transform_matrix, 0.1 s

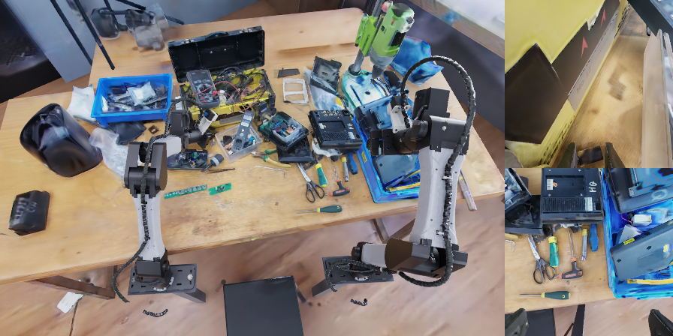R 274 -358 311, 47 1 -88, -1 -100 -1, 93. L 555 153 22, 53 -66 -54, -80 -60 -5, 24. Camera -146 19 989, 48 -1 -88, -5 -100 -1
right matrix: 0.884 -0.009 0.467 0.274 -0.013 -1.000 0.005 -0.358 0.467 -0.011 -0.884 0.311; gripper: 0.093
left matrix: 0.293 -0.798 0.526 0.555 -0.456 -0.600 -0.657 0.153 0.841 -0.047 -0.540 0.022; gripper: 0.024

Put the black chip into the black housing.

right matrix: 0.884 -0.009 0.467 0.274 -0.013 -1.000 0.006 -0.357 0.467 -0.011 -0.884 0.311
left matrix: 0.301 -0.797 0.524 0.554 -0.454 -0.603 -0.656 0.153 0.838 -0.041 -0.543 0.014; gripper: 0.023
